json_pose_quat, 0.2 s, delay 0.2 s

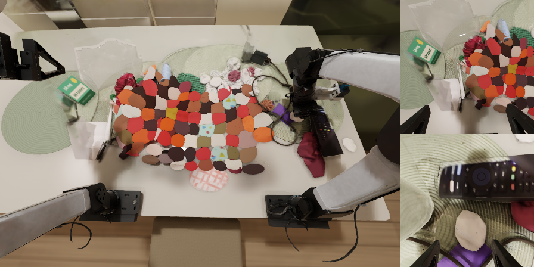R 345 -373 51, 0 -50 -87, -100 1 0, 63. L 277 354 318, 50 0 -87, -2 -100 -1, 95. Camera 56 4 557, 34 2 -94, 3 -100 -1
{"right": {"position": [0.345, -0.373, 0.051], "rotation": [0.182, 0.680, -0.686, 0.182], "gripper": 0.063}, "left": {"position": [0.277, 0.354, 0.318], "rotation": [0.004, -0.967, 0.011, -0.256], "gripper": 0.095}}

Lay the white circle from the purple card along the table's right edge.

{"right": {"position": [0.346, -0.377, 0.037], "rotation": [0.157, 0.686, -0.687, 0.180], "gripper": 0.064}}
